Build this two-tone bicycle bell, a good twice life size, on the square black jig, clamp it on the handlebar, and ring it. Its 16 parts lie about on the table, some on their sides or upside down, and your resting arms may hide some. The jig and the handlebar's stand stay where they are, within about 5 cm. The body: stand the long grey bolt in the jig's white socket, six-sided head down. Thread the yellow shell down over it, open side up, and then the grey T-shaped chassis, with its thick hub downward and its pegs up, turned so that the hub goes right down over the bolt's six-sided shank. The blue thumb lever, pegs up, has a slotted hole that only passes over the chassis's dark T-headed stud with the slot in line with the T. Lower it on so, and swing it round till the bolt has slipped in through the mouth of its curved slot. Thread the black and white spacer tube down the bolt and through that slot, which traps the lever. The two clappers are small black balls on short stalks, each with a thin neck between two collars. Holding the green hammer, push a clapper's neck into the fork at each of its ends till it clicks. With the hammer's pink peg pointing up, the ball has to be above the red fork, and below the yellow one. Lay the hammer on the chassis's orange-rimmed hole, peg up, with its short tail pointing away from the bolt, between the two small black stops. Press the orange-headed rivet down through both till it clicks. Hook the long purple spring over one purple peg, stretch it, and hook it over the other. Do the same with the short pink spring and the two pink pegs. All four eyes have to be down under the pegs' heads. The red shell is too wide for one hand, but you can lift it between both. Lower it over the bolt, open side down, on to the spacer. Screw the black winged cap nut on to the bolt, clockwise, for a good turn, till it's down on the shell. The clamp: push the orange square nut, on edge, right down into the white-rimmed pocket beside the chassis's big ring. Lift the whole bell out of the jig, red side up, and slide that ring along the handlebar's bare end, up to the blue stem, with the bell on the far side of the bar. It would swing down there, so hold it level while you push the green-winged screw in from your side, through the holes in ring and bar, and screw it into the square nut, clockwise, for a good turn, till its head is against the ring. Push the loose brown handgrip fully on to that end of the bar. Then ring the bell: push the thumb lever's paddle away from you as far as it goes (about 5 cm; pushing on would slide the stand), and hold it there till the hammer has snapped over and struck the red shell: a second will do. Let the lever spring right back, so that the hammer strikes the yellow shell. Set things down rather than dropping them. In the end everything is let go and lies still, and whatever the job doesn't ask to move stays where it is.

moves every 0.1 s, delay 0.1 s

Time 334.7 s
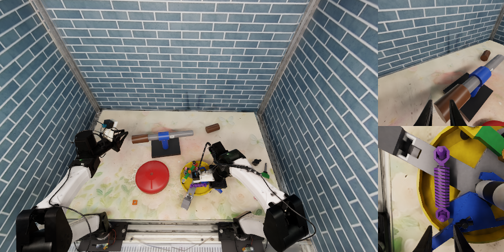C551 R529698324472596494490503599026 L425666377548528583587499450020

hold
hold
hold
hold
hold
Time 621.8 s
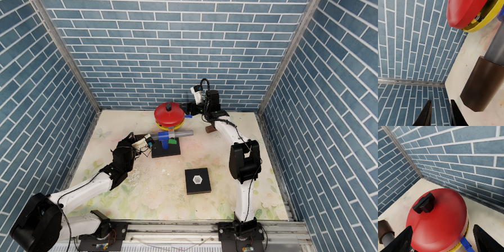C551 R499662421427532560568536564077 L431670376489522597534593483022

R516515502486515499500 L475478502497506480500
R518516502485517499500 L490478501500506484500
R521518501483520498500 L504485499501506490500
R523521501482522498500 L510490497501506494500
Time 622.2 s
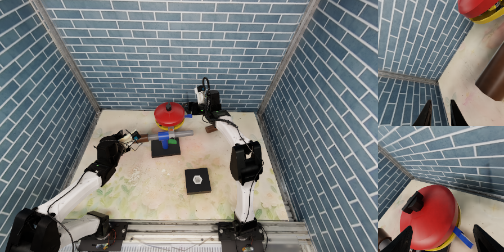C551 R505664422438542567578543545077 L421668378495528596548585477022

R523522501482523498500 L508488498502504496500
R523522500483524498500 L505486498503502496500
R522521500484524498500 L505485498503502497500
R521519500486525497500 L504485498503501497500
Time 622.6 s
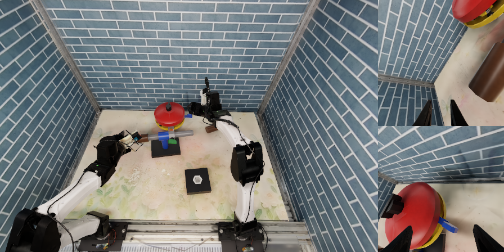C551 R511670422453553570586546523077 L422669377498530595549584475022

R521518500487525497500 L503485499504501498500
R522516501488526497495 L502487500504500498500
R523517502489526496495 L502492500
R524522503490527496500 L501496501
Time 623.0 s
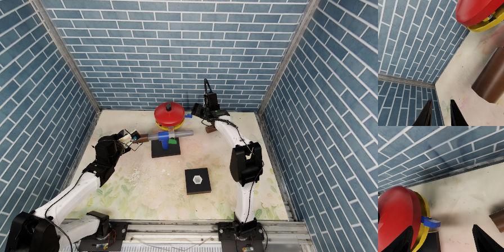C551 R519674421474564572589545493073 L423666377499528596550583476022

R524530503490527495500 L500497501
R524538503489527494500 L500497501
R524543503489528493500 L500497501
R525547503490528492500 L500498501
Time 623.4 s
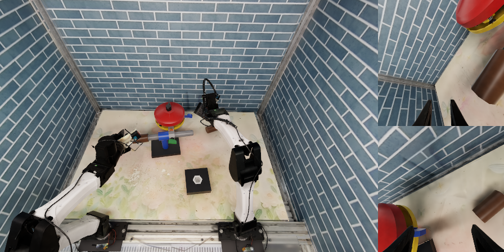C551 R526678421495569572585541468073 L423666377499528596550583477022

R526549502491528491500 L499498500
R527549502493528490500
R528549502494528489500
R527550501496527488500
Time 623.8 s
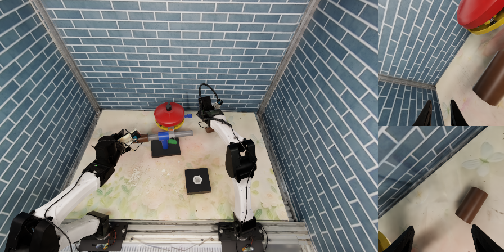C551 R532687421515573567578533447073 L423665377499527596551583477022

R525548501497524488500
R521544500497521489500
R517538500498517490500
R514532500499514491500
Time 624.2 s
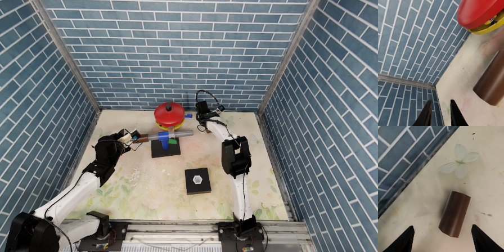C551 R539698421534572560567526430073 L423665377499527596551583477022

R511529499499511492500
R509527499498509493500
R507527499498508493500
R506527500498507493500
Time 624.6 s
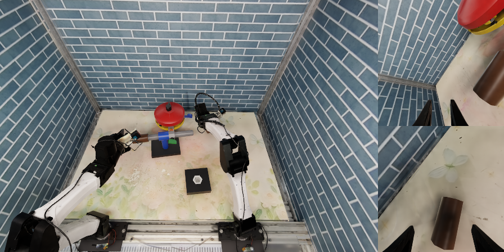C551 R543702421543570557561525424073 L423665377499527596551583477022

R505527500497506494500
R504526500497506494500
R504524500497505494500
R504522498497504494500
